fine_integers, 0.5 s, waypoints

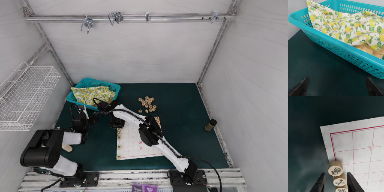R 298 114 35, 2 1 -100, -8 -100 -1, 35. L 376 330 79, 88 21 -42, 24 -97 1, 93. Camera -127 -52 872, 64 -1 -77, -2 -100 0
29824,11398,3485,-31281,1245,-348,3476,37639,33001,7872,-25295,-3130,-16142,9340

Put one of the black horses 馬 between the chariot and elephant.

34166,6807,9968,-30371,3823,-1127,3448,37651,33001,7892,-25288,-3120,-16146,9340
